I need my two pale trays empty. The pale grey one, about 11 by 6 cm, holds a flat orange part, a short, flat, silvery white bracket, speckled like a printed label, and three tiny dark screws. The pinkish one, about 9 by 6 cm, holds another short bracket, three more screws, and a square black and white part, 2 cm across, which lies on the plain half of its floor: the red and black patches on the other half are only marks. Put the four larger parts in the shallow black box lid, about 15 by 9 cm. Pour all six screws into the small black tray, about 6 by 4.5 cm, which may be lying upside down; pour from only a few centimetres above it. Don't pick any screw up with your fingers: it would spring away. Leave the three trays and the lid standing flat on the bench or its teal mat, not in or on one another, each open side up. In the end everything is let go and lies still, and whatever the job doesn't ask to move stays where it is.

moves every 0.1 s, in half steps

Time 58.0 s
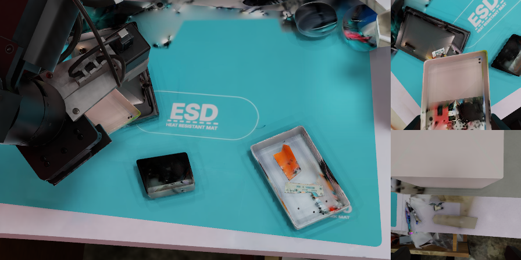C562 R589600318500589546600503495092 L452648331503592538556530423060

L509480480475530548490
L505480481479532550490
L501482480479532552490
L496486486485534551490
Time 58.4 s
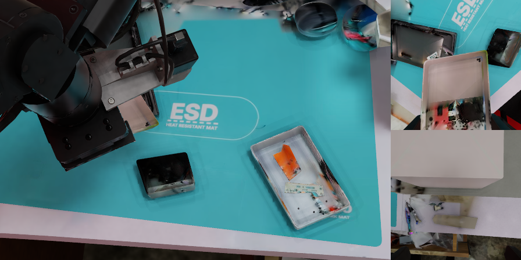C562 R589600318500589546600503495092 L457645331492595530537531412060

L493490491491536552490
L489494496497538551490
L490492501502540552490
L495492505508540551490
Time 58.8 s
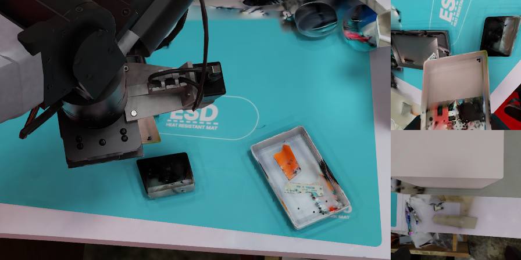C562 R589600318500589546600503495092 L459646331480593531513534407060

L497490508511538551490
L499490506513536551490
L499492508515532550490
L495492509514524542490
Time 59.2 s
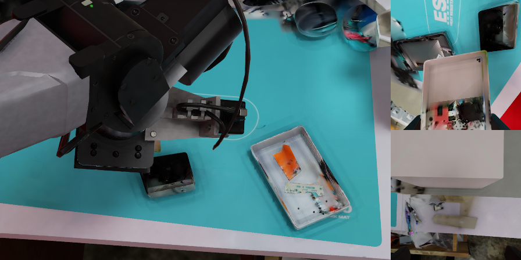C562 R589600318500589546600503495092 L461647331470587539490538408060

L495492509516520540490
L495494507520520540490
L497496507517518536490
L496500503515514532490
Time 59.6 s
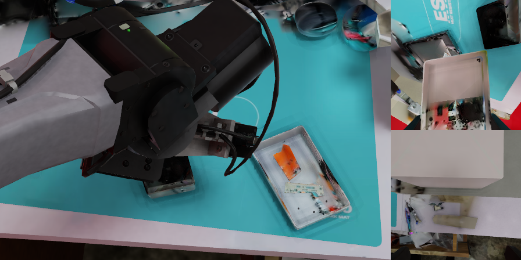C562 R589600318500589546600503495092 L463647331464581547476541412060

L493500505515512530490
L488498504512508525490
L488498502511506521490
L488496502509504517490
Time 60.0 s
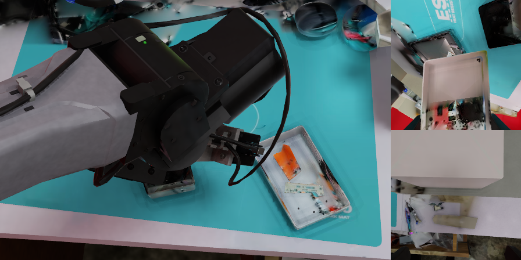C562 R589600318500589546600503495092 L463647332462577551471542414060

L488498502506502515490
L488498500506502515490
L490498499506502515490
L490498499506502515490
L490498499506502513490
L490498499506502513490
L490498499506502513490
L490498499506502513490
L488498500506502513490
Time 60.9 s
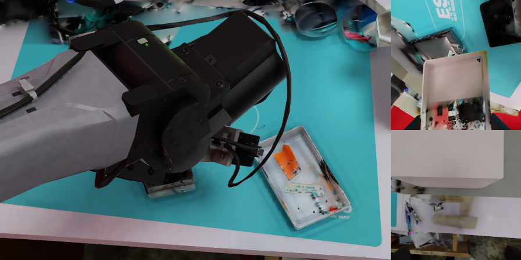C562 R589600318500589546600503495092 L463647332461576552470543415060

L490498499504502514490
L492500499503502510490
L494498499503500508490
L494498499503500506490
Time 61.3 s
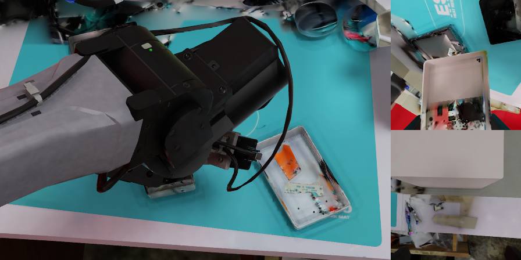C562 R589600318500589546600503495092 L462647332459574553469543415060

L494498499501500506490
L494498499501500506490
L494498499501500506490
L494498499501500506490
L494498499501500506490
L494498499501500506490
L496498499
L496498499
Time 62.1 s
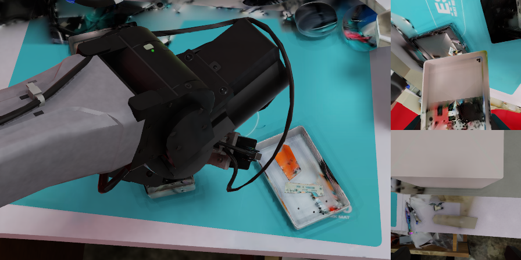C562 R589600318500589546600503495092 L462647332458574553468543416060

L496498499
L495498497
L495498497
L499500496501502506490
L501502494503504508490
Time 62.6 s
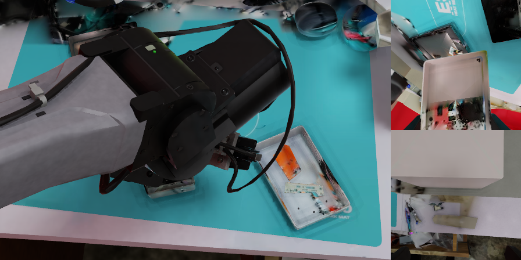C562 R589600318500589546600503495092 L462647332458573554467543416060

L507506491508510515490
L511510490511514519490
L513512492515518522490
L516510498520518523490
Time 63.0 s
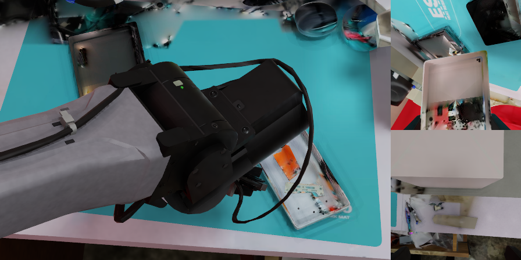C562 R589600318500589546600503495092 L464649330455566560456543421060

L514508500522518523490
L516506502524518523490
L514506502524520523490
L514504502526520523490
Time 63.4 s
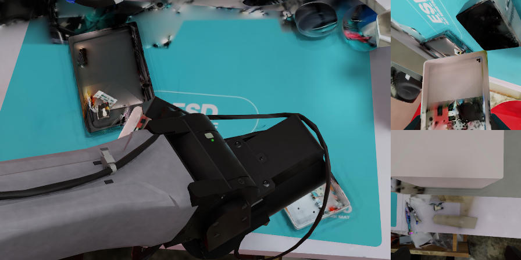C562 R589600318500589546600503495092 L466651328455555570443543430060

L512500502526520523490
L514496502527520520490
L514492500527518518490
L512490500527518518490
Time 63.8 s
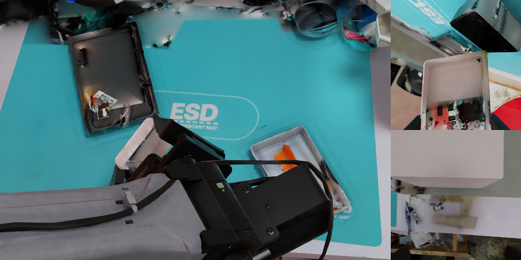C562 R589600318500589546600503495092 L468652327458542580431543441060

L512488500525516517490
L510488501522514515490
L510488501522512511490
L508490501520512511490
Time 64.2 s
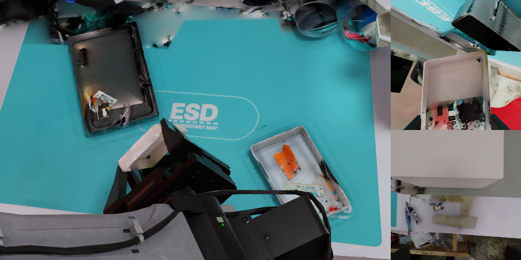C562 R589600318500589546600503495092 L469652326461532586424542450060

L506490501518510510490
L506488501513508506490
L508486503510504503490
L507486503508502499490
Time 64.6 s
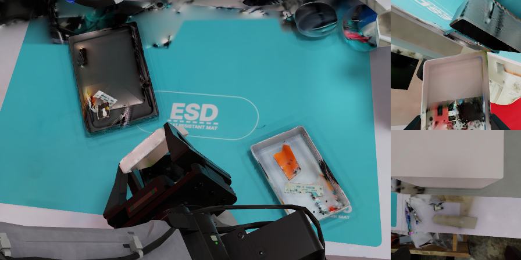C562 R589600318500589546600503495092 L469652326464527589420540455060

L505488503508500499490
L503488504506500499490
L503490504506500499490
L502490502
